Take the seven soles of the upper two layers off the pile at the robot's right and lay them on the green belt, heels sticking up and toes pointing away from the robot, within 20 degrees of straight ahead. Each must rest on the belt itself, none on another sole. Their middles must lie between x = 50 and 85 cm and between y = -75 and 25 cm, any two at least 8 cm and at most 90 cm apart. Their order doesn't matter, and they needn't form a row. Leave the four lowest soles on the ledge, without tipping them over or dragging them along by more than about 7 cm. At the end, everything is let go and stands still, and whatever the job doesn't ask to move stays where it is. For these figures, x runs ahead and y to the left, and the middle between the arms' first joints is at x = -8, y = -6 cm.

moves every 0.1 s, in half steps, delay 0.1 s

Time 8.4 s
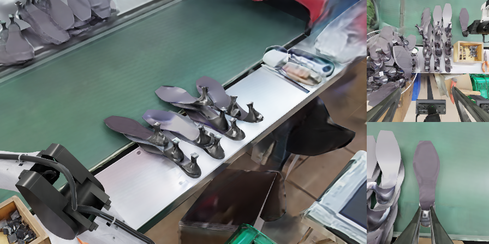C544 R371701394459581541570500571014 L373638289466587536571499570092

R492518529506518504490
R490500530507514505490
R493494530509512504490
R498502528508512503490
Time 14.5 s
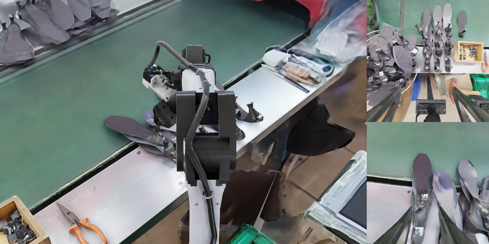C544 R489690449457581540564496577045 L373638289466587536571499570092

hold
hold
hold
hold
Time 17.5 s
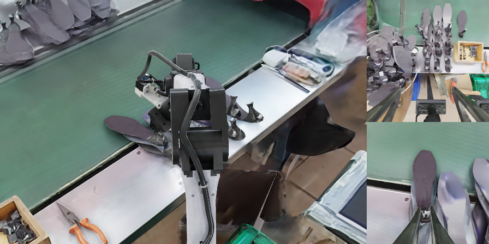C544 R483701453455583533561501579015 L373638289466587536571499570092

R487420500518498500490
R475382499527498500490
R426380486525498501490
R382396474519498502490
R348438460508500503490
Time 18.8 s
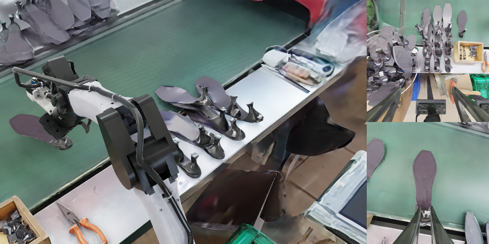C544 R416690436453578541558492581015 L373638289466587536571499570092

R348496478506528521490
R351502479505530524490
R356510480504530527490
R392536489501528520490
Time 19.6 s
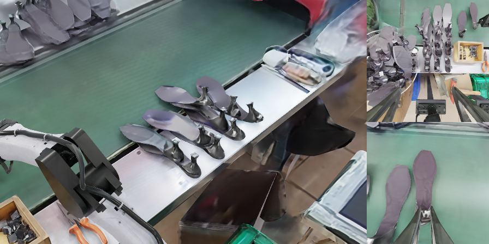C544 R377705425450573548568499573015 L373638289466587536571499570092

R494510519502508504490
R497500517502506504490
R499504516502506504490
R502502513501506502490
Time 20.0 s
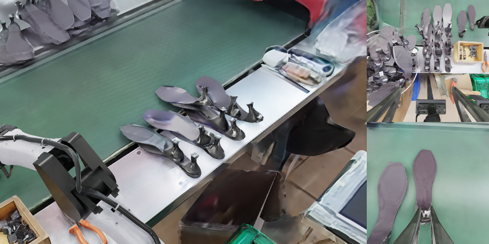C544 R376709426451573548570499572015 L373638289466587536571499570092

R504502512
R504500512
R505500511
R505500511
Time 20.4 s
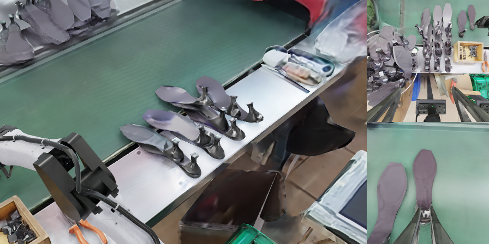C544 R376709427451573548570499571015 L373638289466587536571499570092

R505500511
R505498511
R504498509
R503498505
hold
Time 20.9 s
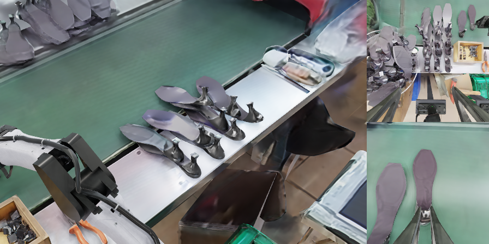C544 R376709427452573549571499570015 L373638289466587535571499570092

hold
hold
hold
hold
R497498499500498500532
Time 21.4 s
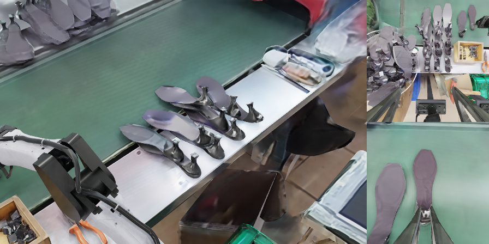C544 R376709427452573550572499570015 L373638289466587535571499570092

R497498499501498502532
R497498499501498502523
hold
R504506496
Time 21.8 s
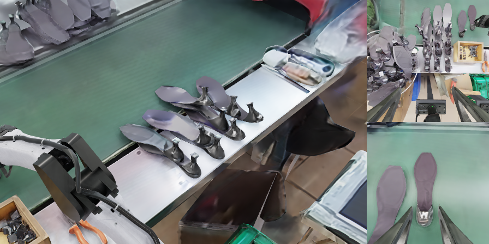C544 R375708428451571550572500570045 L373638289466587535571499570092

R503506496
R508486489
R513464485
R531418478501498502500
R544362476506498508500
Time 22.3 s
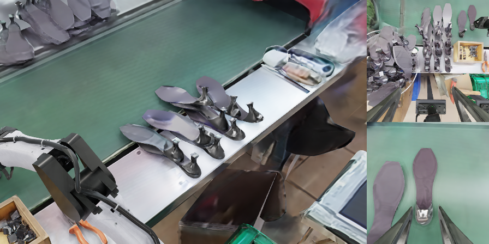C544 R377711426454574549572499570045 L373638289466587535571499570092

R582342504504502512500
R618352535501504511500
R655404563492508506500
R672456571487510500500
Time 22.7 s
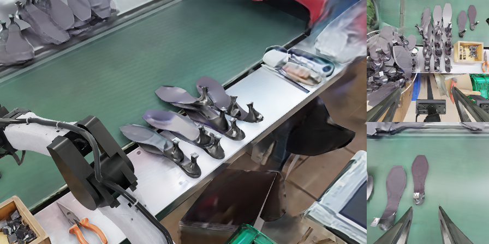C544 R391693428453573550573501568045 L373638289466587535571499570092

R669482561482508500500
R657482549483504502500
R649468546486504507500
R648456549490506512500
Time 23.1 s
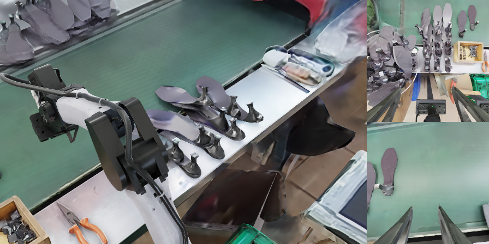C544 R421694441460579546581506559045 L373638289466587535571499570092

R649454551494508514500
R650458550494508514500
R649462548495508516500
R647464547497508517500
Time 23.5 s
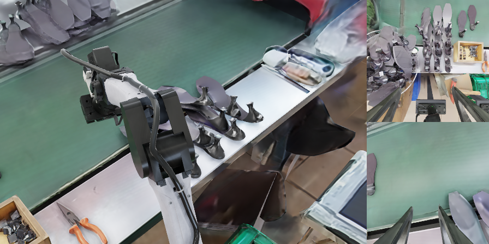C544 R452692455462580546587515547045 L373638289466587535571499570092

R644458551501508520500
R641456554504506521500
R640454564508506521500
R638464570513506521500
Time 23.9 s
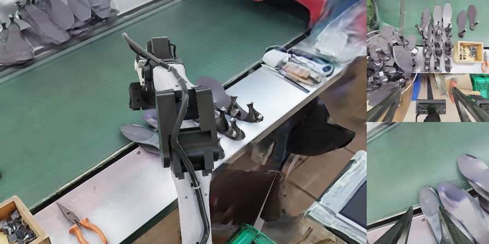C544 R477688463461578549590522538045 L373638289466587535571499570092

R635490564509506518500
R633504561507506514500
R617504555510506511500
R602502552511506508500
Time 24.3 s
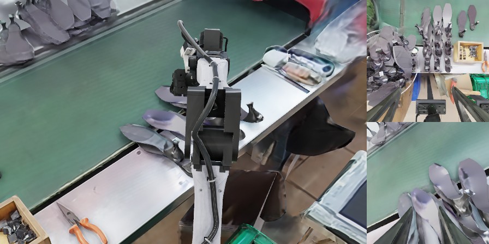C544 R506688476461572557592527528045 L373638289466587535571499570092

R573500539510504506500
R554500531509502504500
R536498522506500504500
R528496520505500502500
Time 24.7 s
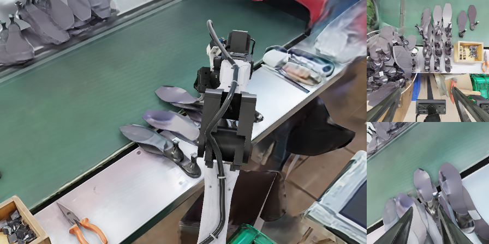C544 R518690482463570561593527524045 L373638289466587535571499570092

R519494515
R516496510
R507496505
R504496503
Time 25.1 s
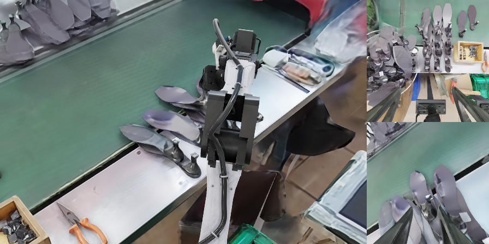C544 R521690484464570562593527523045 L373638289466587535571499570092

R501496502
R499496503
R501496502
R501496502
R500496500
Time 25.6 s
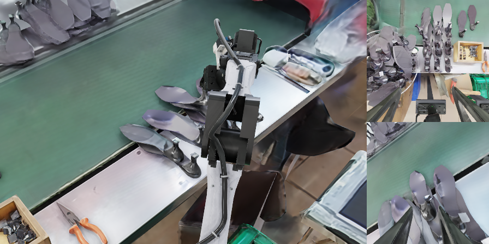C544 R521690484464569562593527524045 L373638289466587535571499570092

hold
hold
hold
hold
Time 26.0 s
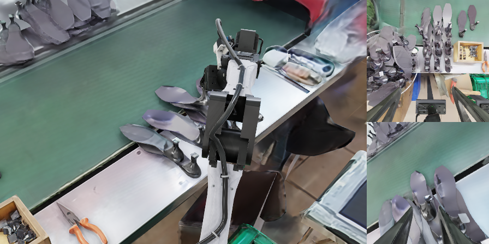C544 R521689484462569562593528525045 L373638289466587535571499570092

hold
R493518508500500500495
R487536515498498501495
R481554521496496502500
R476562523494496501500
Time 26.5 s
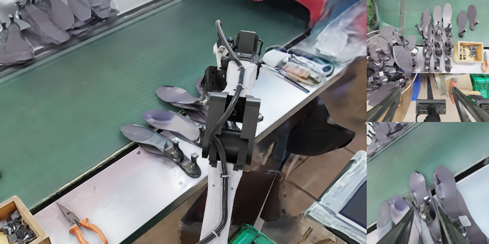C544 R521692485462569562593528525041 L373638289466587535571499570092

R476546519
R473528513498494501500
R477508507
R480498505
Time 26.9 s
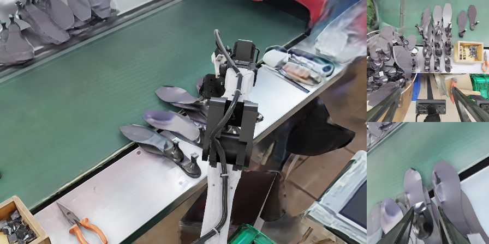C544 R520701488461570560592529526041 L373638289466587535571499570092

R483498502
R485500501
R484502499
R484502499
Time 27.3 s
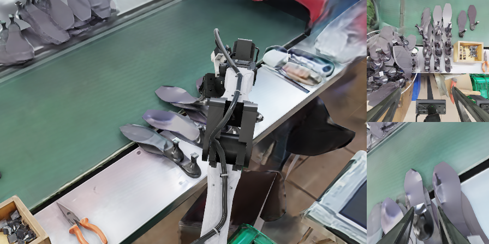C544 R520700488461570560592529526041 L373638289466587535571499570092

R485502501
R488504499
R496504500
hold
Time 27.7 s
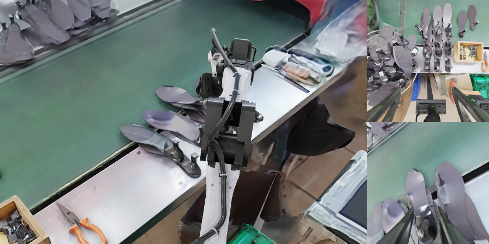C544 R518700488460570560592529527041 L373638289466587535571499570092

hold
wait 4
R502500499500502500460
R502500499500502500460
R502500499500502500482
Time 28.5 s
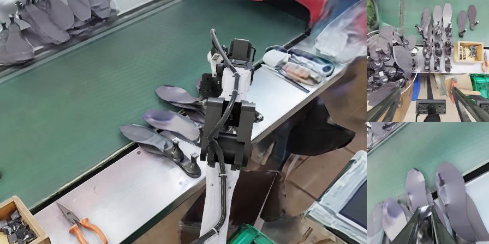C544 R518700488460570559592529528018 L373638289466587535571499570092

R502502499500502500483
R502502499499502498483
R501482497502502499490
R499458498505500497490
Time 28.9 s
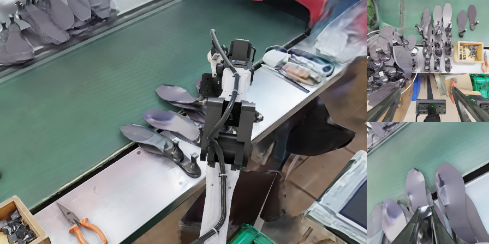C544 R518700488460569560592529528018 L373638289466587535571499570092

R488420495512500496490
R478380491518500496490
R432380467516500492490
R392386449517498489490
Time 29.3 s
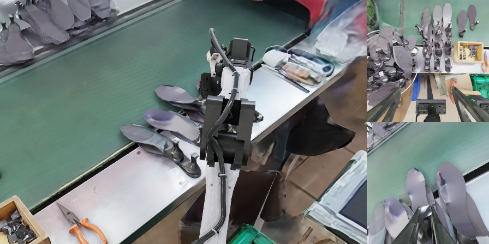C544 R516698487461569560592528528017 L373638289466587535571499570092

R356412427513498489490
R345440419512498492490
R353464412512502492490
R367474412514504493490
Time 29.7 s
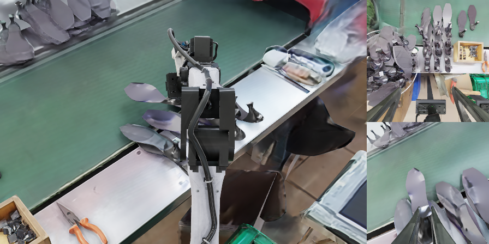C544 R488690473460567563591520537017 L373638289466587535571499570092

R372472414518506496490
R371466417521504496490
R371464417521504503490
R372466419522504504490
